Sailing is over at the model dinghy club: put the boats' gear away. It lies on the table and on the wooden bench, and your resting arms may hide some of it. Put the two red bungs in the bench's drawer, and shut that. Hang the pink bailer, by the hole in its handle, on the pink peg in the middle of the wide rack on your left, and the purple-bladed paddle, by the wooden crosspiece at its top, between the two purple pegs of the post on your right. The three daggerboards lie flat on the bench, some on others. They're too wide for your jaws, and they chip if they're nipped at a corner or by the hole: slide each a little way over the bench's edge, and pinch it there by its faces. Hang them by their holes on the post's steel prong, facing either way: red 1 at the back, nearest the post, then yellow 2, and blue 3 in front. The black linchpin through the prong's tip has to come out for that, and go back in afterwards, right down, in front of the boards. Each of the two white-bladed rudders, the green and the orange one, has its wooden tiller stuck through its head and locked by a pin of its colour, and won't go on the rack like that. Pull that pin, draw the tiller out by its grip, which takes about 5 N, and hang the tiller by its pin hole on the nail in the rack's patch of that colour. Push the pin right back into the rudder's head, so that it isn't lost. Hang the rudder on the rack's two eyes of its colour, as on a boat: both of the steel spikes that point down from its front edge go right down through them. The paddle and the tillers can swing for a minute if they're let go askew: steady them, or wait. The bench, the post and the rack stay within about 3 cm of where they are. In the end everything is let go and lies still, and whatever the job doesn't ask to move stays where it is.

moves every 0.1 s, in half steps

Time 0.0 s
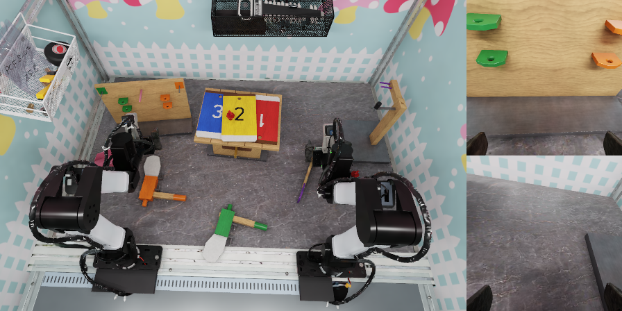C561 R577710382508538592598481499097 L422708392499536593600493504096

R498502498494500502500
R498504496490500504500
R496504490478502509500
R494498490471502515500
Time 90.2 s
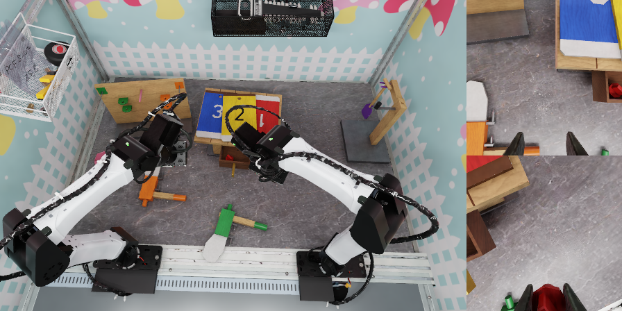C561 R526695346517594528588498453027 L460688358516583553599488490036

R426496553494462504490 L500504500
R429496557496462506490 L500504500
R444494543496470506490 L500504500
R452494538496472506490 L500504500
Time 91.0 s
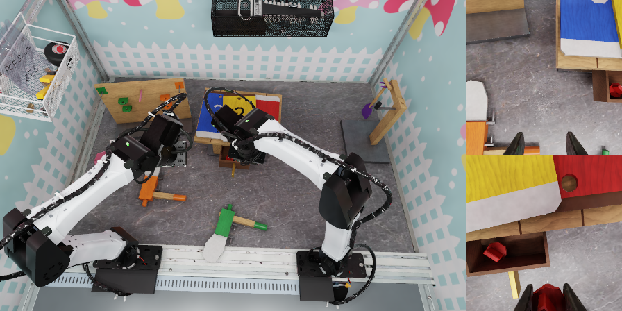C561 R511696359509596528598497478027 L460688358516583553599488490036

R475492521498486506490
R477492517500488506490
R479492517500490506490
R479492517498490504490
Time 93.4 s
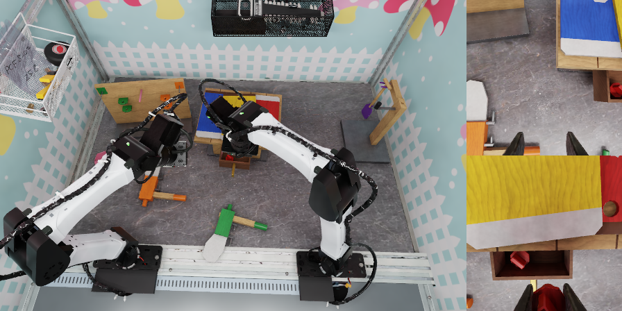C561 R505696364504596529599500487027 L460688358516583553599488490036

R502502496
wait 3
R502504500
R504508502
R504514504
R504520504
R504526504
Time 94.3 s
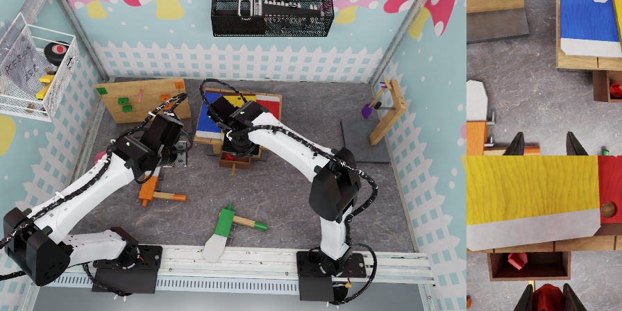C561 R506696364504596528599499487027 L460688358516583553599488490036

R504528502
R502528506
R500526508
R500528508
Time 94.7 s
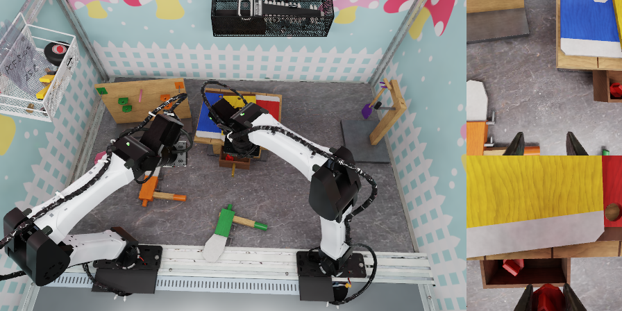C561 R506699364505596527599499487027 L460688358516583553599488490036

R500528508
R500528506
R500526506
R498528506
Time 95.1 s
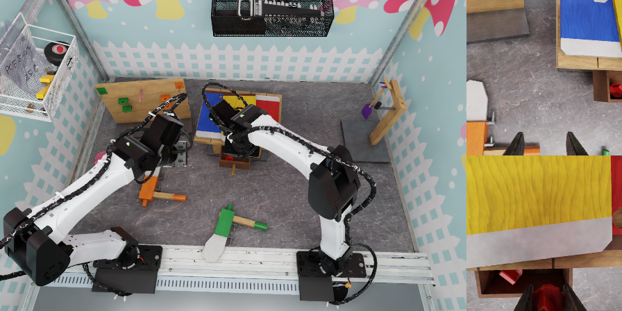C561 R507702365505596527599499488027 L460688358516583553599488490036

R500528508
R500528508
R500526506
R500526506
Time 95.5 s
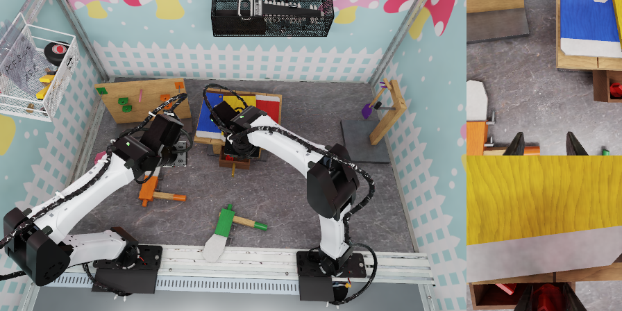C561 R507704366505596527599499487027 L460688358516583553599488490036

R500528504
R500530504
R500530504
R500524504
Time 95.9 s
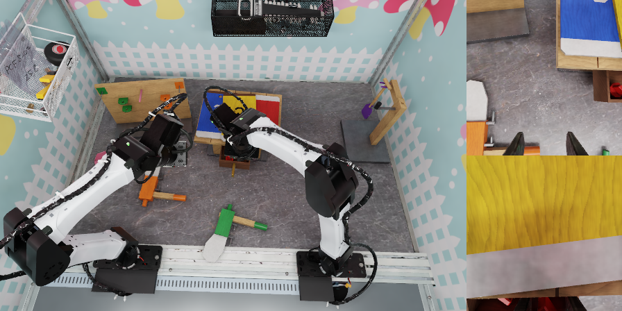C561 R507707367505596527599499488027 L460688358516583553599488490036

R500524504
R500526502
R500530502
R500526500
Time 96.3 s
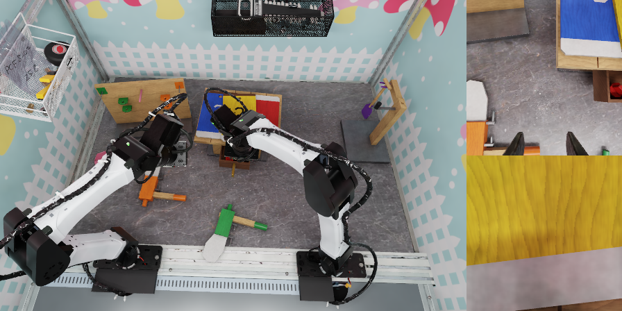C561 R507709367505596527599499488027 L460688358516583553599488490036

R500522500
R500518500
R500516500
R502514500
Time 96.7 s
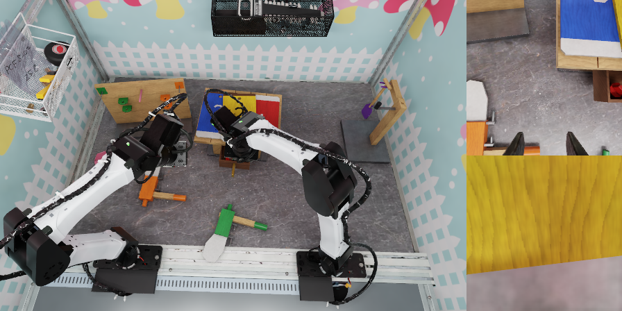C561 R506711367504596528599499488027 L460688358516583553599488490036

R502514500
R502514498
R502512498
R502512498
R502512498
R502512498
R504512498
R502512498
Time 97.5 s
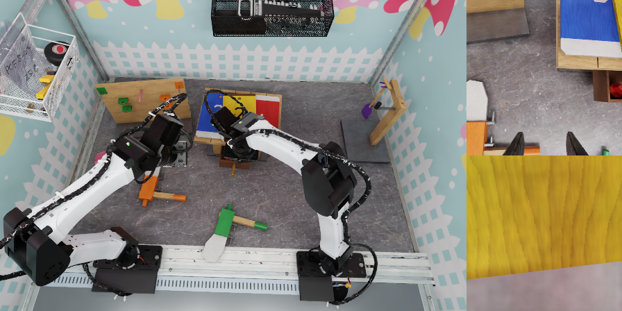C561 R507711367504596527599499488027 L460688358516583553599488490036

R502508498
hold
hold
hold
R502502500502500500514
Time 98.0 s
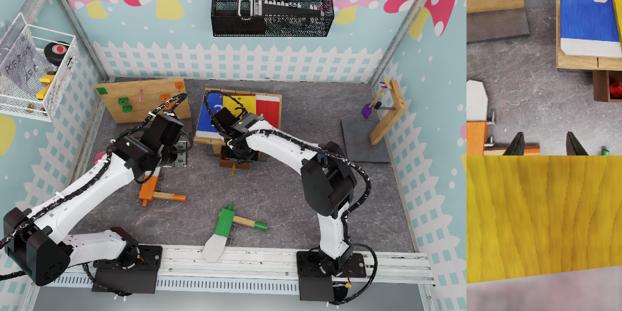C561 R507712367504596527599499488027 L460688358516583553599488490036

R500502500502500500510
R500498500502500500508
R508500496
R508498498
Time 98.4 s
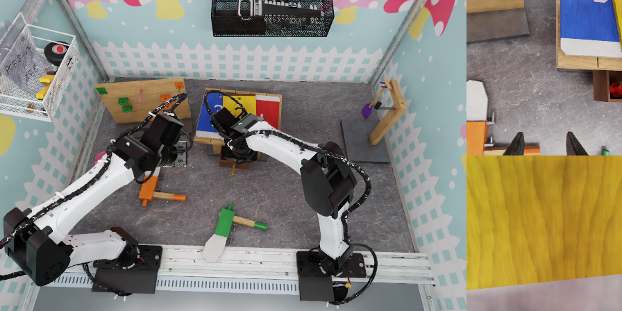C561 R506712368503596528599501488036 L460688358516583553599488490036

R508498498
R508492498 L492504502498504504500
R508486496 L482508505496508506500
R506468496 L462518512493518512500
R506452494 L447526514489528517500
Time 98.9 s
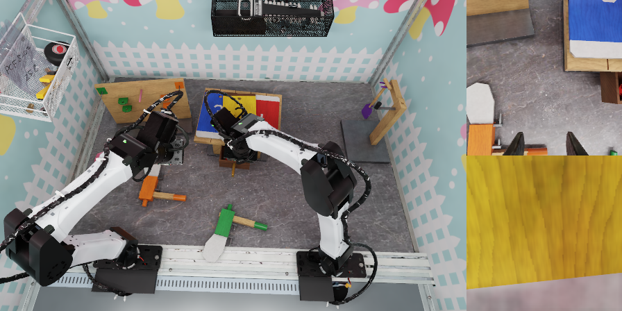C561 R506712367503596528599500488036 L455689361515584552599490488036

R506432490 L435536515483538523500
R503420488 L432542511481546525500
R505434488 L458532500483542519500
R505438476506502496500 L460526502485544519506
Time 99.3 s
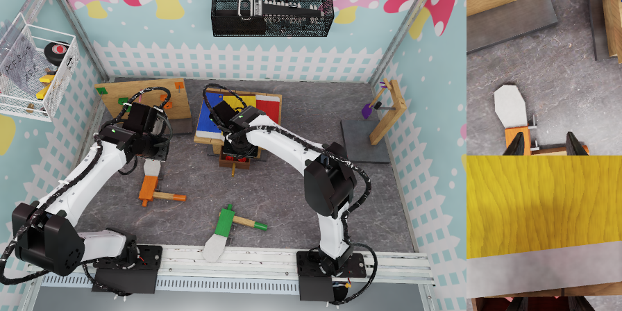C561 R506706367504596527599499488036 L444696364511590542597500475037

R500440464512502491500 L454524506485548519506
R499442470512502493500 L462516508489538515500
R492446462526504491500 L454516510487538517500
R492456454535508486500 L452516510485544519500
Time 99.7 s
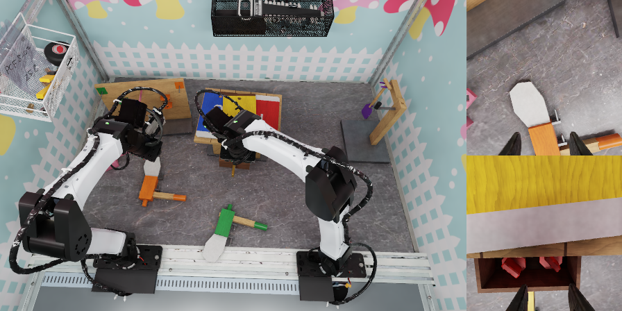C561 R504703361509595530599494489036 L435700366509594534591506460041

R496462462532508489500 L464510510489536513500
R492472456540508490500 L452518510487538517505
R494476460548510490500 L450520508485542517505
R503476474542510492500 L460514508487534513500
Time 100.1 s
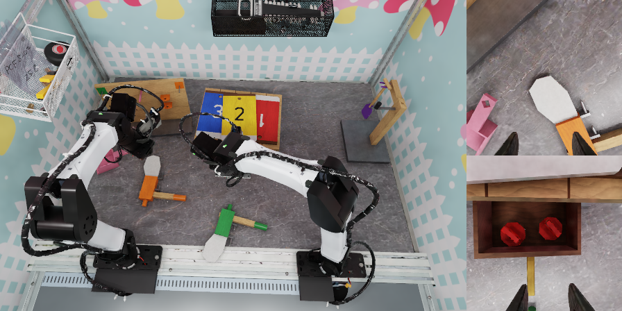C561 R502704351517589542599487489036 L426704369505596526583510446045

R489472468548506498500 L452518510485536515500
R487470469554508504500 L448520508483540519500
R497470478546508504500 L456514508487532515500
R487468473550504508500 L446518508485534519500
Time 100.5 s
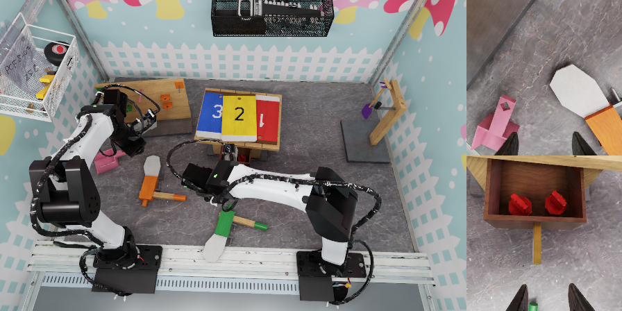C561 R499705343518580557598485489036 L418708372501598520573512433045

R485468475555504512500 L440520507483540521500
R493468484546504510500 L450514508485532517500
R490478494547502514500 L444520507483534519500
R493486512547502516500 L448518504483534519500
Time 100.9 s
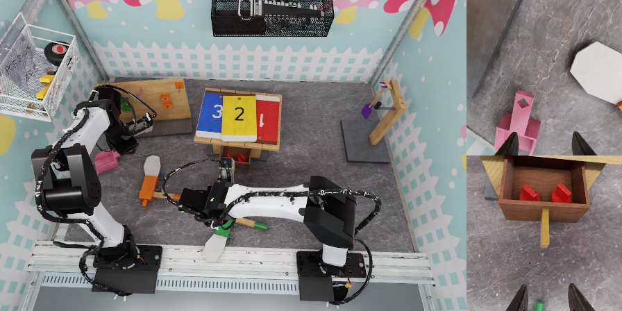C561 R498707339516569571599488489036 L409712375495599514561514422045

R499488516543502514500 L452516506485530517500
R493490524537500514500 L458514504485526515500
R487488531533500517500 L466510500486524511500
R492490534529500515500 L472506501488520509500
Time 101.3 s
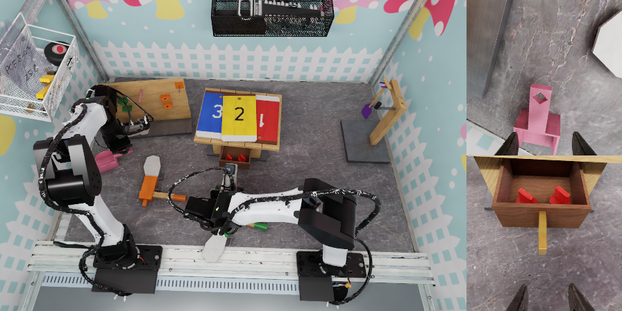C561 R498712341513560579599493488036 L403714377490599510550514415045

R493490532527500511500 L476504497488516509500
R495488530522502509500 L480504497490512506500
R495486526520502507500 L486504497492510504500
R497488524518502503500 L486502497492508504500
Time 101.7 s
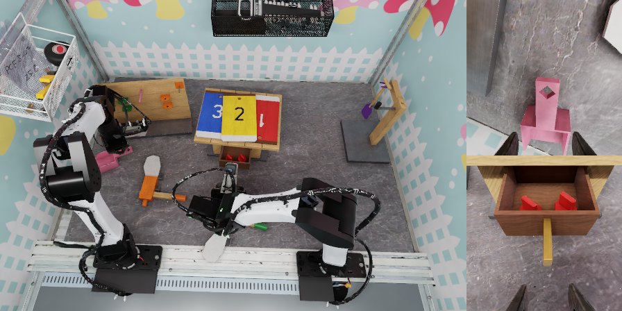C561 R498713344510556582599498489036 L400716378487599508545513412045

R501492522516502501500 L488502497492508504500
R503496522516502499500 L490502498492506504500
R505498520514502499500 L490502496492506502500
R505494516514502499500 L492500496494504502500
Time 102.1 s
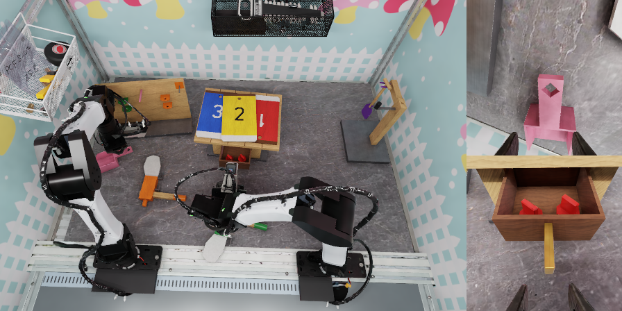C561 R498714346510554584599499489036 L398716378485599508542513410045

R503490512512502499500 L496500494494502500500
R502488510510502500500 L498498494
R504488508510502498500 L500498494
R506488508510504498500 L500498494
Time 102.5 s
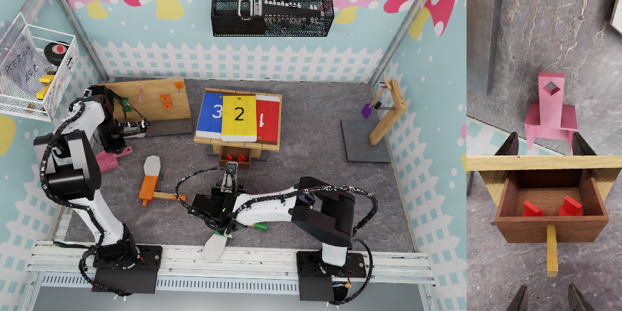C561 R497714346509553585599500489036 L398716378485599507541513410045

R508488506508504498500 L500498496
R508488506508504498500 L500498496
R506488506508504498500 L500498496
R506488506508504496500 L500498494
R506488506508504496500 L500498494
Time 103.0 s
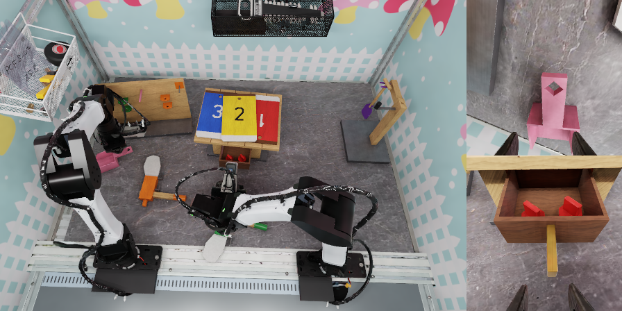C561 R497715346509553585599500489036 L398716379485599508541513410045

R506488506508504498500 L500500492
R504486506508504500500 L502500492
R504484508508504500500 L502500492
R504484506508504500500 L502500492
R504484506508504500500 L502500492
R506484506508504498500 L502500492
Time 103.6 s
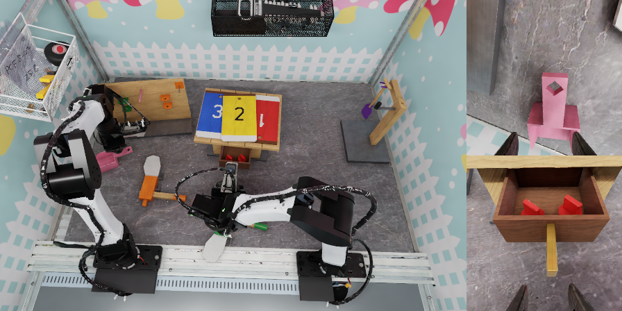C561 R497715346509553585599500489036 L398716379485599507541513410045

R504484506508502500500 L500500492
R504484506508504500500 L500500492
R504484506508504500500 L500500494
R506484506508504498500
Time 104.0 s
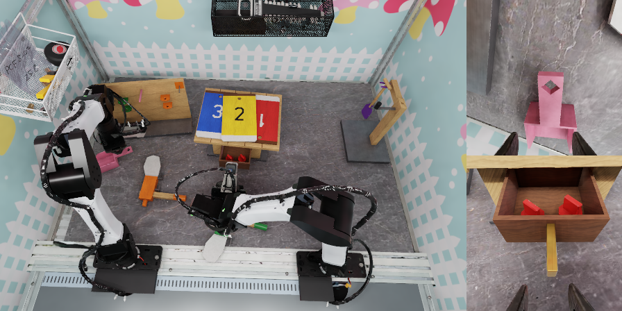C561 R497715346509553585599500489036 L398716378485599506541511410045

R506484506508504498500
R504484506508504500500
R504484506508504500500
R504484506508504500500
R504484506508504500500
R504484506508504500500
R504486506508502500500
R502488504506502500500
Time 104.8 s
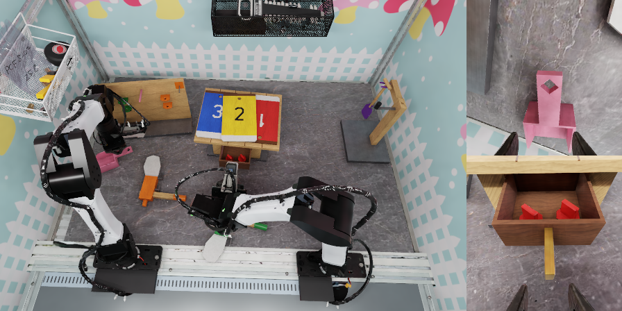C561 R498714347511551586599499488036 L398716378485599506541511410045

R500490504
R500492502
R500494502
R500494502
R500494506
R500496510
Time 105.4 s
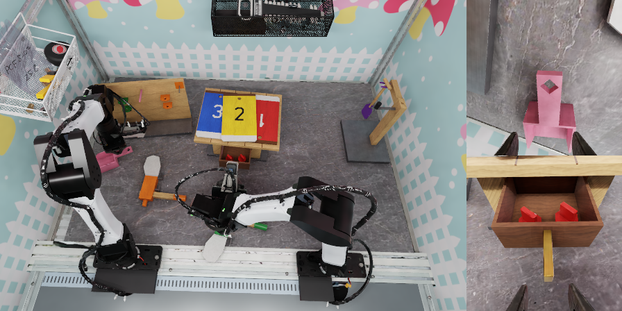C561 R498714347511550586599499488036 L398716378485599506541511410045

R503498522
R503498530
R504502536
R502506538
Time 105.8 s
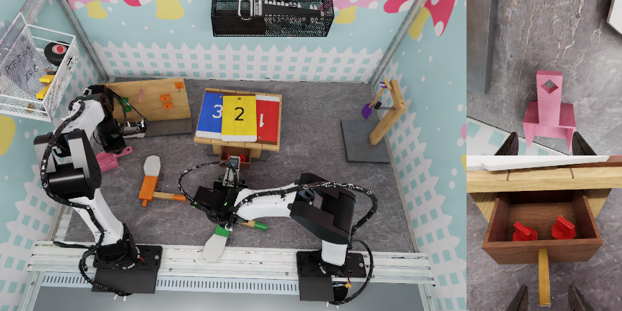C561 R500713352513549586599499485036 L398716378485599506541511410045

R502508538
R498510538498494500500
R496512540496494500500
R492512540494492502500
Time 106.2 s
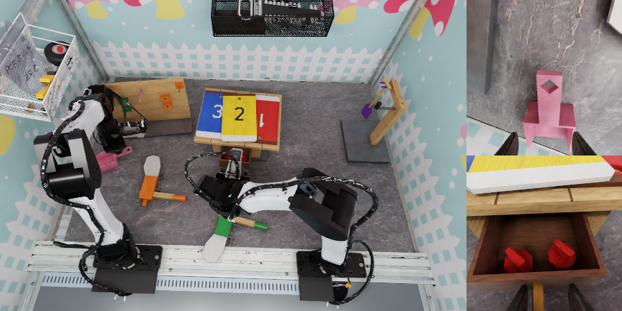C561 R502713359515548587599498484036 L398716378485599506541511410045

R492512542494492502500
R492510546496492502500
R492508548496492502500
R490506550498492504500
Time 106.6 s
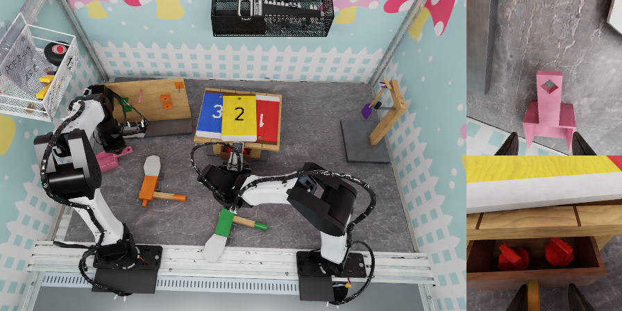C561 R504715366515549586599497485036 L398716378485599506541511410045

R488502551498492506500
R484498551498492506500
R480496545500492506500
R480496539500494506500
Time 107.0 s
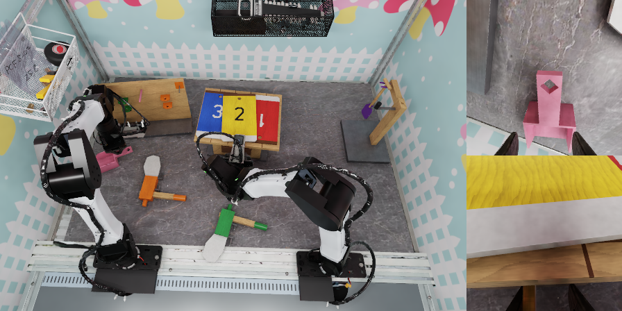C561 R505715372515549586599496485036 L398716378485599506541511410045

R479496531500492508500
R479494529500492508500
R479492527500494508500
R479492525500494508500
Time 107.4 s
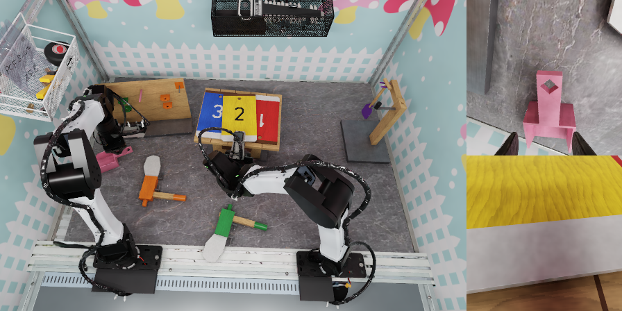C561 R505716375515550585599495485036 L398716378485599506541511410045

R479492521500494510500
R481492519500494510500
R481492517502494510500
R481490517502496510500
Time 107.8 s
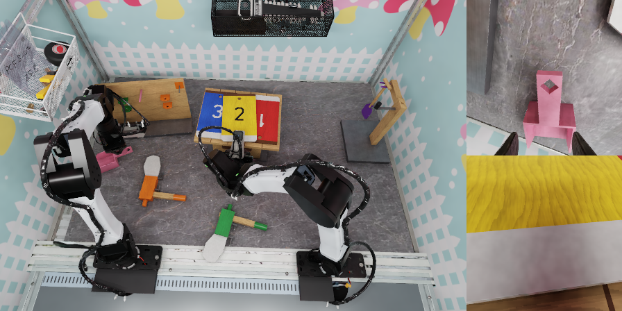C561 R505716376515550585599494486036 L398716378485599506541511410045

R481490517502496510500
R481490517503496512500
R480490511503496512500
R480490505503496512500
R479488489503498512500
R477486473502496510500
R478486459502498510500
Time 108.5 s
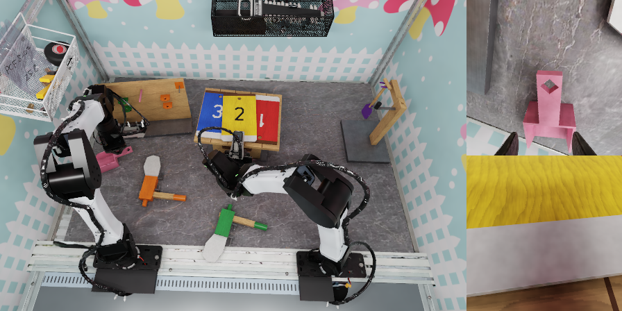C561 R504716374514551585599496486036 L398716378485599506541511410045

R480486451502498508500
R488482455502498508500
R497480468504500508500
R499480474504502506500
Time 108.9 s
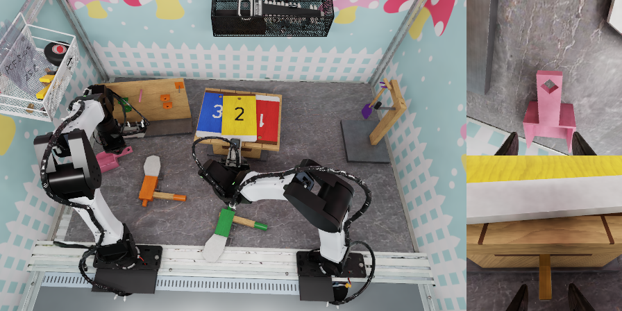C561 R502716368513551585599496488036 L398716378485599506541511410045

R497480478504502506500
R495482476502500506500
R495480476502500506500
R495480478502500506500
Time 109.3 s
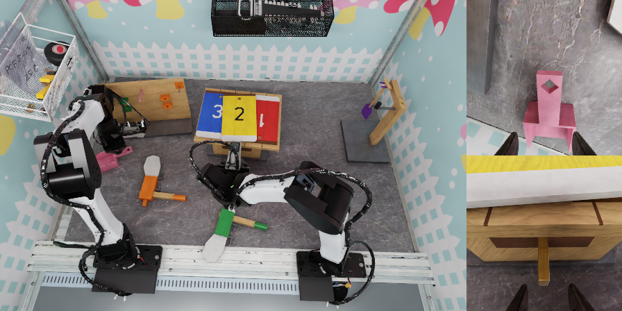C561 R502716365513551585599496487036 L398716378485599506541511410045

R495482480502500506500
R497482482502498506500
R497482486502498506500
R497482488502498506500
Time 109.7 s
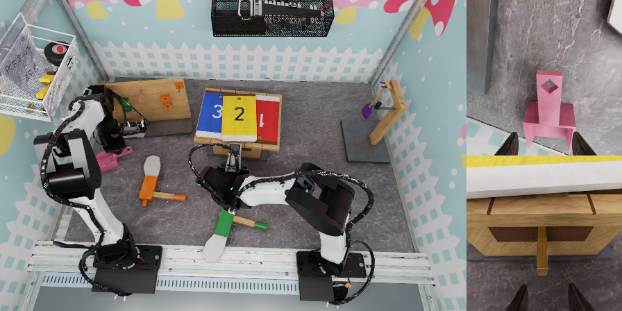C561 R502716364513551585599496487036 L398716378485599506541511410045

R496482492502500506500
R496484492502498506500
R494484494502498506500
R494484494502498506500
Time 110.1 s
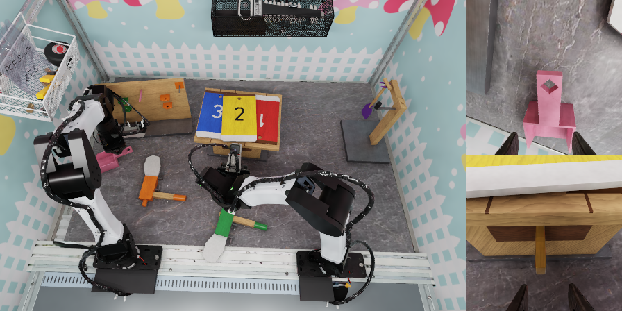C561 R502715363514551585599496486036 L398716378485599506541511410045

R494484494502498506500
R494482494502498506500
R494484494502498506500
R494484494502498506500
R494484494502498506500
R494482494502498506500
R494482494502498506500
R494484494502498506500
R496488496
R496490496
R496492496
R496492496
R496490496
R496490496
R496490496
R496490496
R496492496
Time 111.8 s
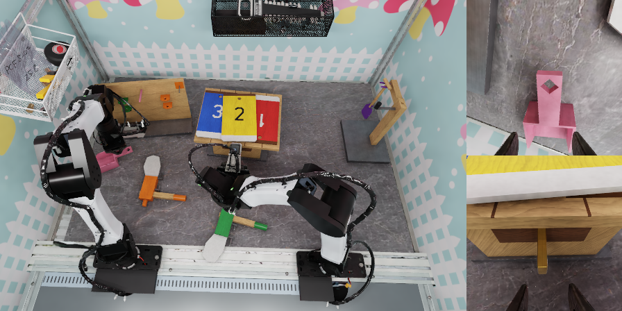C561 R501714363513550585599498487036 L398716378485599506541511410045

R498492496
R498496498
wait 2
R496498498
L500506500
L500512500
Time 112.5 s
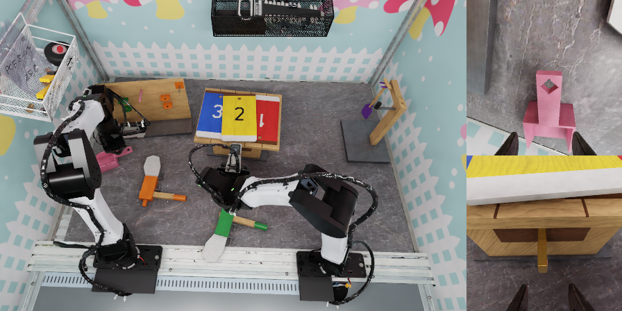C561 R501714363512550586599498487036 L398716378485599505541511410045

L500524500
L498532502500500500500
L496526504
L496528508
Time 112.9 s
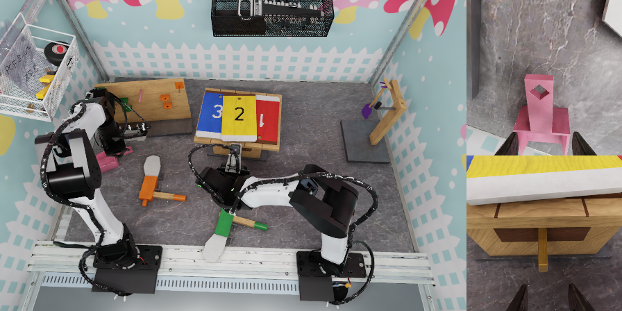C561 R501714363512550586599498487036 L398719376486599504541510409045

L496532508
L496536506
L496534504
L496532506
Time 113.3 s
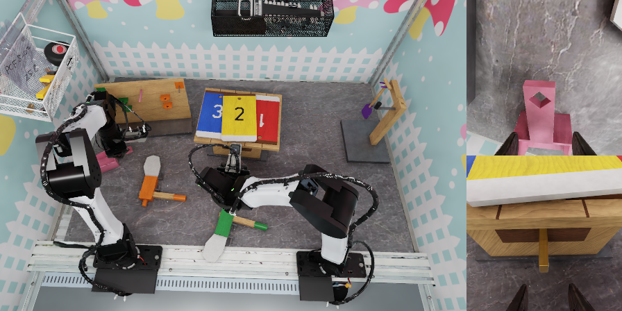C561 R501713363512550586599499487036 L397721376485599505541511410045

L496532506
L496532506
L496532504
L496528504
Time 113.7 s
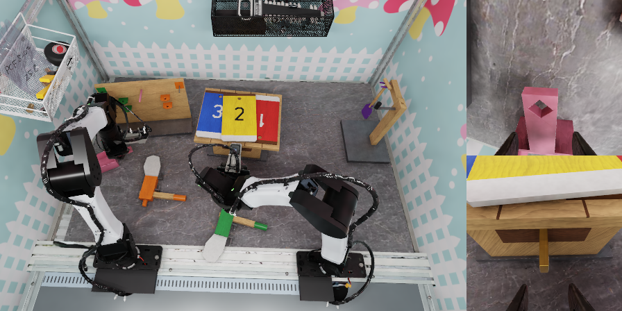C561 R501713363512550586599499487036 L397724377485599505541511410045

L498524504
L498520504
L498518502
L498518502
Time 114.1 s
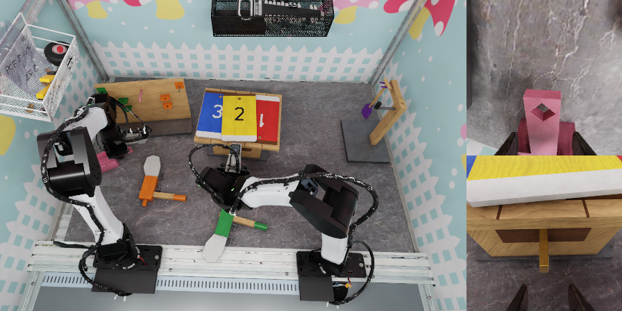C561 R501713363512550586599499487036 L397724377485599506541511410045

L498518502
L500518500
L500518500
L500518500
L500518502
L500518502
L500516500
L500510500
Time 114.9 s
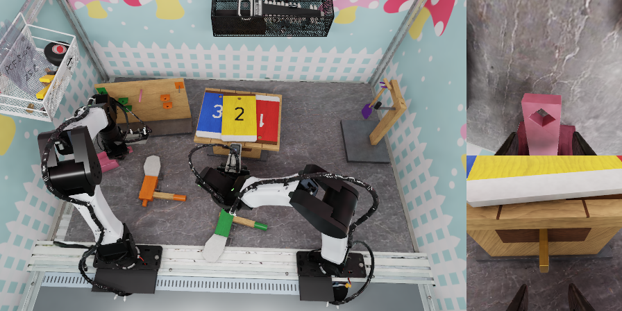C561 R501713363512550586599499487036 L397725377485599505541511410045

L500510500
L500510502
L500510502
L500510500
L500510500
L500510502
L500510500
L500510500
L500510500
L500510500
L500508500
L500508500
L500506500
L500504500
